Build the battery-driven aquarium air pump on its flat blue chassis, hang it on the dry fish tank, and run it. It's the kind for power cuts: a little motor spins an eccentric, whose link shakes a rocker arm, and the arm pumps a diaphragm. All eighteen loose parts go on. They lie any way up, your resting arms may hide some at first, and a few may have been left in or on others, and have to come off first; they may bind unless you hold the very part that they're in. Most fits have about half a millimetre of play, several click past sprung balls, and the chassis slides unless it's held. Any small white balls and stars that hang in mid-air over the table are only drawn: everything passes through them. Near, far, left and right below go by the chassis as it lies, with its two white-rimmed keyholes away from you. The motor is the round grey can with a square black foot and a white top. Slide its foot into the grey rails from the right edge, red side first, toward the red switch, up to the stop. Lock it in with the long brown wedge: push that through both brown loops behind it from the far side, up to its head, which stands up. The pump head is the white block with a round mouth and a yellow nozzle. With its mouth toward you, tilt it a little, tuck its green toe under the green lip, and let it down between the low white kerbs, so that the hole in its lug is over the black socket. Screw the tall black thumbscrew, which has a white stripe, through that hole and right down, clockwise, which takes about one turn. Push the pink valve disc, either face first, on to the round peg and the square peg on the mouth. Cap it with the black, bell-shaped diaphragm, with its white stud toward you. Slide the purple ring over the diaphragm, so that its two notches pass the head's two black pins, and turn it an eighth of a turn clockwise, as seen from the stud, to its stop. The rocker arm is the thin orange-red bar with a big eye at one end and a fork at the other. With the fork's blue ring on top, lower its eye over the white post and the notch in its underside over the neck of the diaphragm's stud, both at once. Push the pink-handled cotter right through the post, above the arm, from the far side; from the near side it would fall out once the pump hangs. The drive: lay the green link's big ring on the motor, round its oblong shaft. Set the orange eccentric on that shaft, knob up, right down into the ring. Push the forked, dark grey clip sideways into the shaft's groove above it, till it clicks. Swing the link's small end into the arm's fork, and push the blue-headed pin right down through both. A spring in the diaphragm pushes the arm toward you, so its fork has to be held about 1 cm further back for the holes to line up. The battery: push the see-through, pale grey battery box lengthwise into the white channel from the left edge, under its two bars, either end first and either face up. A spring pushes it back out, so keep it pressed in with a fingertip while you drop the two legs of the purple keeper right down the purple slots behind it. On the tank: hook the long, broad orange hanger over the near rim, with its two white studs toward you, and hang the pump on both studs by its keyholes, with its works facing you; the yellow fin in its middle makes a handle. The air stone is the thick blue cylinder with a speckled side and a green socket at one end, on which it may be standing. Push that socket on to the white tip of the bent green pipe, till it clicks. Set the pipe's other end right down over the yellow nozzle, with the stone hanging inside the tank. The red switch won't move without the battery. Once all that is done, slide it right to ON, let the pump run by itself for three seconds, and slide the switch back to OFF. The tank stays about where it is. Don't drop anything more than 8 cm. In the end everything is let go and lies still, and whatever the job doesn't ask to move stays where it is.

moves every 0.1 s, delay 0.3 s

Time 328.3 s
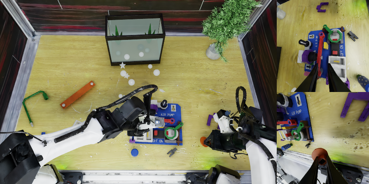C566 R572691284463592512592538490020 L516689304560577522501527404022

R463483529518471485500 L504500498504508496500
R455487525516472488500 L507496500503506496500
R449490522514473489500 L507496500501505496500
R453499516509478491500 L506497500500504496500
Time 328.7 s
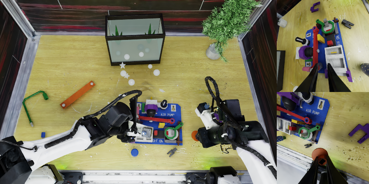C566 R562686291475595516592518536020 L508693301566572523487540409022

R458505513506483492500 L506498499500504497500
R477512510503492495500 L505499499500503497500
R490516507503498497500 L503501499
R498510507503501499500 L502502499
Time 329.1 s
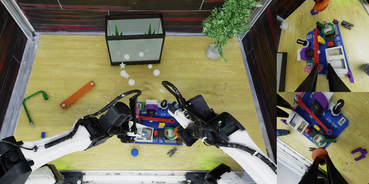C566 R546684294479596516576506565020 L509692301567570522486542410022

R500508505502502499500 L500504500
R501507503 L499505499
R501506502 L498505500
R501506501 L498505500
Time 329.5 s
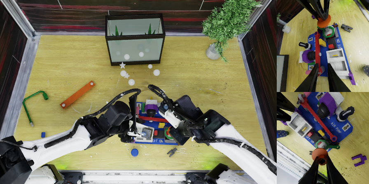C566 R541687295482597516571502571020 L510690301571568521485543411022

R501506501 L498504500
R501506500 L499503499
R501504500 L499502499
hold
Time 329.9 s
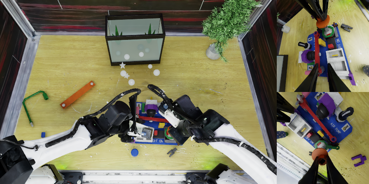C566 R540688296482597517571501570020 L510691301570568521485543411022

hold
hold
hold
hold
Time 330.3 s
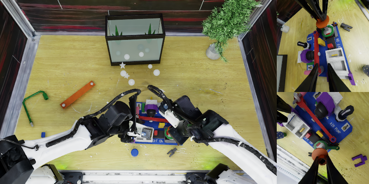C566 R541689296483597517572501569020 L510692301570568520485542411022

R500501499501500500500
R499503500501501499500
R499503500501502499500
R499502502502503499500
R500501502502503500500
R500501502
hold
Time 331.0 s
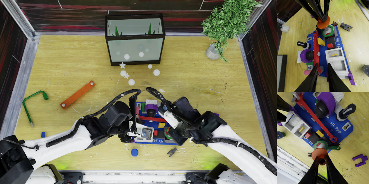C566 R541690296484597517572500569020 L510692301570569520485542411022

R499499502
hold
hold
hold
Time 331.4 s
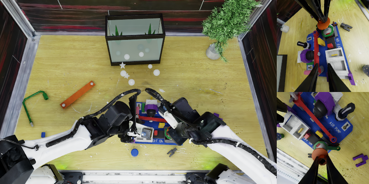C566 R541690296485597519574499568020 L510692301570569520485542411022

hold
R500502500
R500505500
R500507500499500499500
R500508500
R499506501
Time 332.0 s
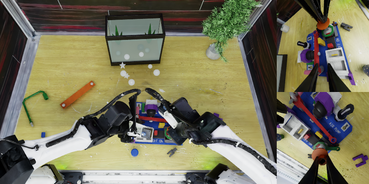C566 R540690296484597519574498567020 L510692301570569521485542411022

R500504500
hold
hold
hold
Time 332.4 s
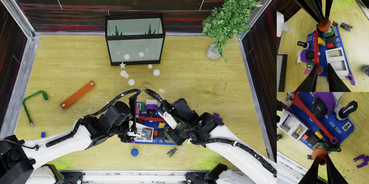C566 R540692296485597519574498567020 L510692301570569521485542411022

R500504500
R500507500
R500509500
R500509500
R500509500
R500509501
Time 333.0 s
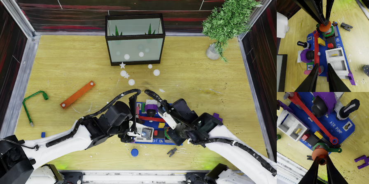C566 R540694296485597519574498567020 L510692301570569521485542411022

R500509501
R500509501
R499509500
R499510500
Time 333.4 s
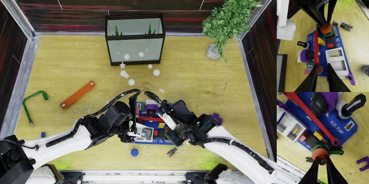C566 R541696296485597519574498567020 L510692301570569521485542411022

R500508500
R499504501
R500502500
R500502500
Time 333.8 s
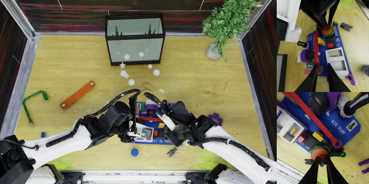C566 R540699296485597519574498567020 L510692301570569521485542411022

R500502500
R500502500
R500502500
R500502500
R500502500500500500514 L492500497498498502500
R500502500500500500512 L484500493496496503500
R500502500500500500507 L472500491495493504500
R499502497 L464498492494491505500
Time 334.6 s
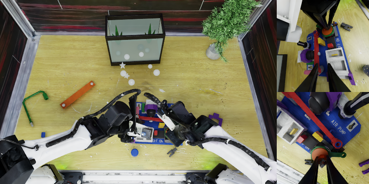C566 R540699296485597519574498567022 L510692301570569521485542411022

R504494492497499499500 L450499496493485505500
R508486487495499498500 L439501499491481506500
R507475488497499499500 L428505501490475506500
R505463491499499501500 L424507502490472506500
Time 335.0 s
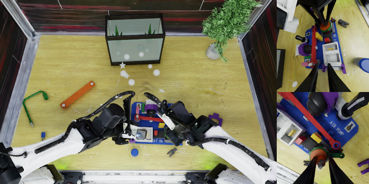C566 R541699297486597521574496567031 L504692299567571521488539409022

R486455507504503510500 L423510501490470506500
R470453519506506518500 L423513500489469505500
R455457528505509525500 L423516497489466504504
R445457536504511529500 L424518493488465504500
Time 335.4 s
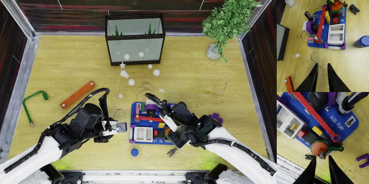C566 R542695295487598518574498567031 L481690301557574534514533407022

R438458542502511531500 L426519488488463503500
R434457545501511532500 L427519485487462502500
R434459546500509532500 L428519479486460501500
R435460546499508531500 L430519475486458500500
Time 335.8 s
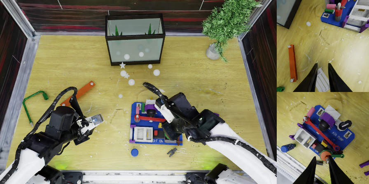C566 R530686301470593522578511561031 L456693303540578548548527416025

R442467543498507527500 L436518470485458499500
R449472540497506523500 L442517466485458497500
R463481532497504517500 L448513464484459495500
R473488526498503512500 L453510462483460494500
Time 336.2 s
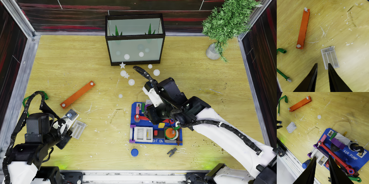C566 R514681312452585522579531554031 L434697301519582554578521441025

R484487518500502508500 L461505467483466492500
R489483513502501507500 L467498474484470491500
R492479512504501506500 L474492488487480492500
R493478512504501506500 L480491497489488492500
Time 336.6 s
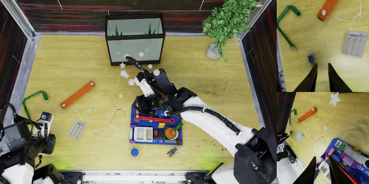C566 R502682320441579519576546547031 L413701290495590544599511487025

R494479511504501505500 L490493500493495495500
R494479511504500505500 L496494499496498497500
R495483509504500504500 L500495498
R498489505503500502500 L500494498
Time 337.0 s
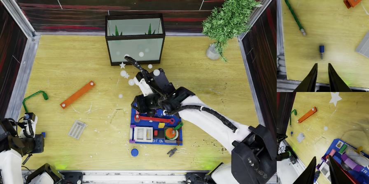C566 R501682321440578518575547545031 L404701287496596529600502509025

R500495501 L499494499
R500497500 L499494499
R500497500 L499494499
R500497500 L500496499
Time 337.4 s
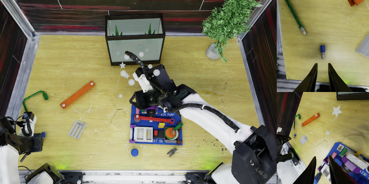C566 R500678323437575521574549546031 L404701287497596527600500510025

R500497500 L501499499
R500498500
R500498500
hold
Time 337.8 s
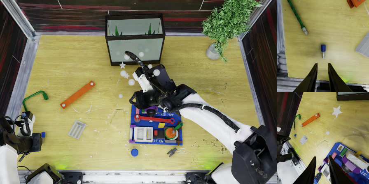C566 R500678324437575521574549547031 L403700286497596526599500511025

hold
hold
hold
hold
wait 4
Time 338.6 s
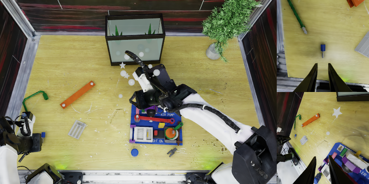C566 R500677324437575521574549547031 L404700286497597526599500511025

L500508502
L500515504
L500516503
L501519502
L500518503
L500517503
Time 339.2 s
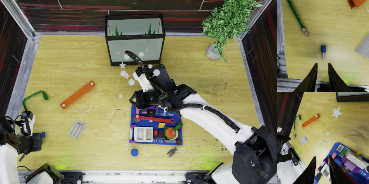C566 R500677324437575522574548547031 L403700287497596527599500511025

L500515502
L500513502
L500512502
L501513501
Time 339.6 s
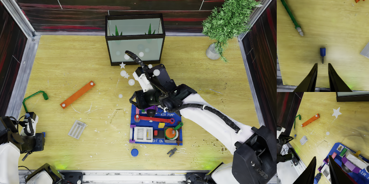C566 R500677324437575522574548547031 L403706288498597526600500509025

L501513501
L501513500
L501510499
L501507498
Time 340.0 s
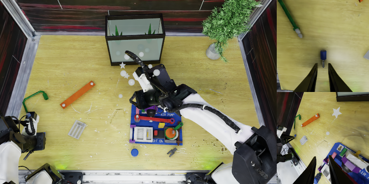C566 R500677324437575522574548547031 L403708289498596527600500509025

L502506498
L502506497
L503506496
L502505496
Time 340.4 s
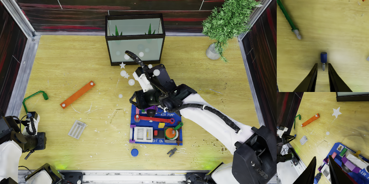C566 R500677324437575522574548547031 L403709290497596527600500509025

L502503498
hold
hold
hold
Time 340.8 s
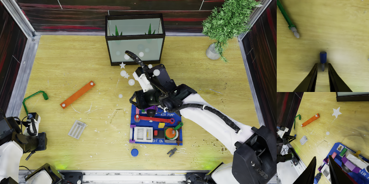C566 R500677324437575522574548547031 L403711289497596526599500510025

hold
L500500500501501500476
L500500500501501500476
L500500500501501500491
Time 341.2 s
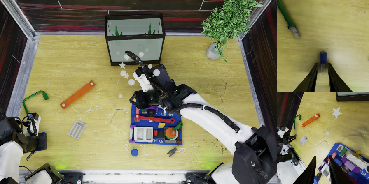C566 R500677324437575522574548547031 L403711289497596526599500511025

hold
hold
hold
hold
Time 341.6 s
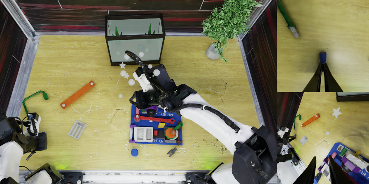C566 R500677324437575522574548547031 L403711289497596526599500511006

hold
L502491499500500499496
L503482498499500498496
L505476506502503498496
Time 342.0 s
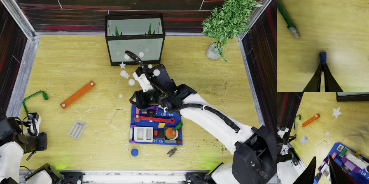C566 R500677324437575522574548547031 L403711289497596527600501510006

L505471517505507498496
L512474541513517498496
L520477561519526498496
L530481570523532497496
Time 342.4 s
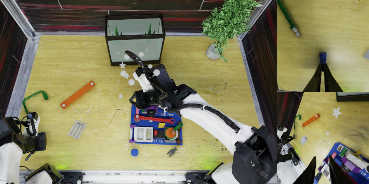C566 R500677324437575522574548547031 L404707289498596528600500509006

L534479574525533497496
L541476572527534496496
L545473570528534495496
L552473564528534494496
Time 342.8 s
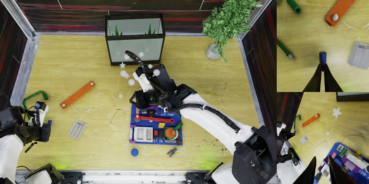C566 R500677324437575522574548547031 L410704300508593537599496487006

L557472559528534494496
L563471553527535493495
L566471548527535492495
L569471540527535491495
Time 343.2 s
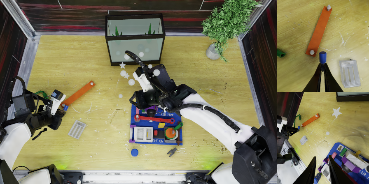C566 R500677324437575522574548547031 L424702317529583548588497453006

L571471532527535490495
L574471523527535489495
L575471518526535488495
L575472510525535487495
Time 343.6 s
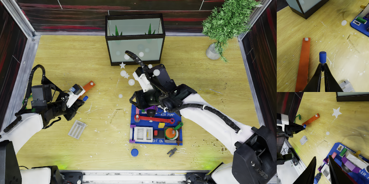C566 R500677324437575522574548547031 L444699329552570549566503425006

L574474503524535487495
L566477497521531487495
L558480493519528488495
L544483494514521490495
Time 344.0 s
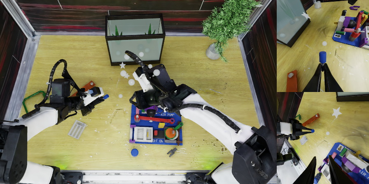C566 R500677324437575522574548547031 L469695331577553536533515407006

L534486496511516492495
L522487500508510494495
L514489503506506495495
L509490505504504496495
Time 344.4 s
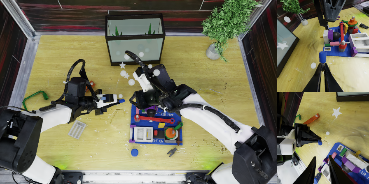C566 R500677324437575522574548547031 L484694328588543521511525404006

L507492505504503497495
L507493504503503498495
L507493504503503498495
L506494504502502498495
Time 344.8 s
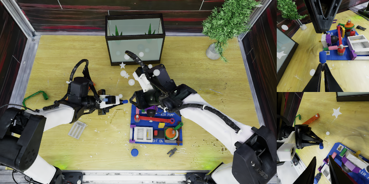C566 R500677324437575522574548547031 L488692327590539518506529404006

L503497502
hold
hold
hold
